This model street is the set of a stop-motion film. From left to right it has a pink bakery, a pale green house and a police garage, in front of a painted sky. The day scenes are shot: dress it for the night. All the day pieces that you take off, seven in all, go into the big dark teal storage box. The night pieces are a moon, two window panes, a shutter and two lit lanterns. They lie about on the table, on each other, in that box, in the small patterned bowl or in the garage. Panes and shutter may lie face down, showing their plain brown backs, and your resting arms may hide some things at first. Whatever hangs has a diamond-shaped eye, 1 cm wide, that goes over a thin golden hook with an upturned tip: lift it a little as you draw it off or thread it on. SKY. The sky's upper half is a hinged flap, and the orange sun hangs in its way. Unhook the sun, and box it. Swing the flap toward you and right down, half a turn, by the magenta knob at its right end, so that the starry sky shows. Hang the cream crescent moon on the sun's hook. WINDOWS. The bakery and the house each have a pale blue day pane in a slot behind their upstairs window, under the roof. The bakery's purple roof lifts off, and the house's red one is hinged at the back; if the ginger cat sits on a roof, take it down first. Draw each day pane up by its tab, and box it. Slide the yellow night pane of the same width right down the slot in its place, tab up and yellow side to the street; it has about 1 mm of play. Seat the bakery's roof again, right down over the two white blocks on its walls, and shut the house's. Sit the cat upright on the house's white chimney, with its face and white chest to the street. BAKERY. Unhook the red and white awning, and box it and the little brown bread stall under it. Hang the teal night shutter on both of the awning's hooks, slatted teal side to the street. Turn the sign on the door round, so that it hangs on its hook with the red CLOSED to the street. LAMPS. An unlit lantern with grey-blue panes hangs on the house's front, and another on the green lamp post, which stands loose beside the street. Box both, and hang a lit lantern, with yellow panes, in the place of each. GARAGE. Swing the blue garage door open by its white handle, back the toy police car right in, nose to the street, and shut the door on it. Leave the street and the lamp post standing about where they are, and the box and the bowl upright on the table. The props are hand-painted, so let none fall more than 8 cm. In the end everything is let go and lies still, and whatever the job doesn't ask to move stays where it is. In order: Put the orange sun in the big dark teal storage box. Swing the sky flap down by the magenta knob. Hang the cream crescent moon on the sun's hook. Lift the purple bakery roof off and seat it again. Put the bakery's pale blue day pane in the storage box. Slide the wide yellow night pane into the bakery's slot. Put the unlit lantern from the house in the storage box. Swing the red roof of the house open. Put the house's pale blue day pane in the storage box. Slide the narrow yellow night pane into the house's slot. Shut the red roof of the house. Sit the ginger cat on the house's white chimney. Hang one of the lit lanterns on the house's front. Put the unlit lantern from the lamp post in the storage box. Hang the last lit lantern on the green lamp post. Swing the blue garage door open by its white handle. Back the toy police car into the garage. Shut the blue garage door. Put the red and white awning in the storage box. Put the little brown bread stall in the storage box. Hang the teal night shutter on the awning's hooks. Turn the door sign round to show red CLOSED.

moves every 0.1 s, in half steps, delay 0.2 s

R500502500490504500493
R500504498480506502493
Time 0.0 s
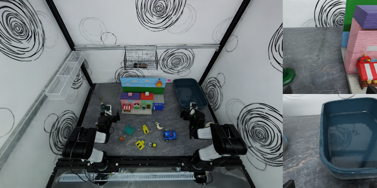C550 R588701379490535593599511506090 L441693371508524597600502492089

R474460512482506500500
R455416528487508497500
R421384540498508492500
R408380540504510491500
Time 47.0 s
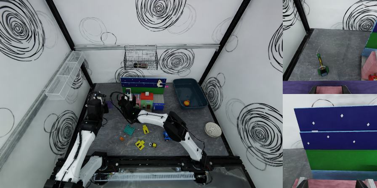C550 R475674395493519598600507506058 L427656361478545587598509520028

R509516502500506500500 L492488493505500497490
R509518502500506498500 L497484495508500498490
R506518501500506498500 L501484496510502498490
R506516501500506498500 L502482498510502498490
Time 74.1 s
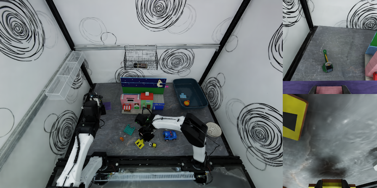C550 R498712319467594486569514429023 L426655359479544587598508520028

R489338580596440510490
R484328596606440508490
R474326616615448502490
R467328630622456496490
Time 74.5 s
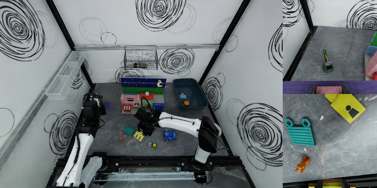C550 R496692328462592512581540457023 L426655359479544587598508520028

R457350654624472486490
R451366674624486479490
R449382689619504472490
R450402695611518466490
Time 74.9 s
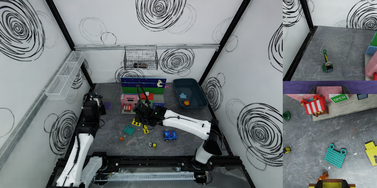C550 R490672348459576551588548499023 L426655359479544587598508520028

R452414684599528464490
R460412676589536465490
R467418650572536474490
R472428625557534482490
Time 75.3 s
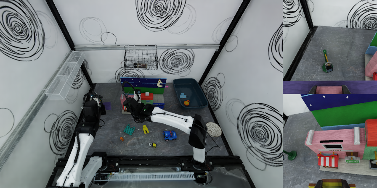C550 R480667376476551582596526512023 L426655359479544587598508520028

R485474581538524488490
R490514549523516493490
R501528524513510495490
R503526516508506498490
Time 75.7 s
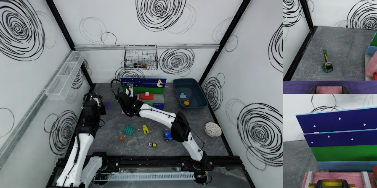C550 R475665391490535593599514506023 L426655359479544587598508520028

R505514513506504501490
R504500511507504503490
R503494512507504503490
R503494512507504503490
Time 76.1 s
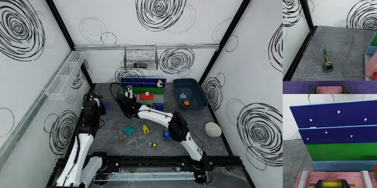C550 R475668391491535593599512505023 L426655359479544587598508520028

R503496512507504503490
R503496512507504503490
R504498509505504503490
R504500507
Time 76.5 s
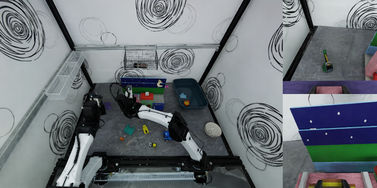C550 R475668392491533594599513505023 L426655359479544587598508520028

R503502505
R503504503
R500502500
hold
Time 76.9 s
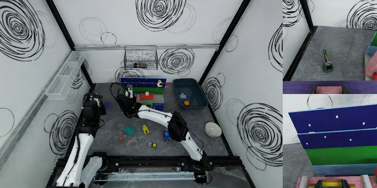C550 R476668393493532595599513503023 L426655359479544587598508520028

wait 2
R500512498497500497490
R502526500496500493490
R500530500496500493490
R500532500496500493490
R500522500497500495490
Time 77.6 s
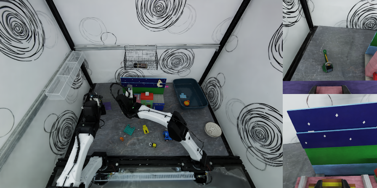C550 R476670393493533594599512503023 L426655359479544587598508520028

R500510500
hold
hold
hold
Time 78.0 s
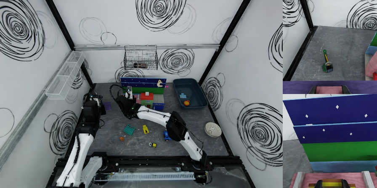C550 R476672393494533594599510503023 L426655359479544587598508520028

R500502498499498494490
R500502498498498490490
R500508498498498490490
R498512500498498492490
R496510501
R496510501
R496516501498500498490
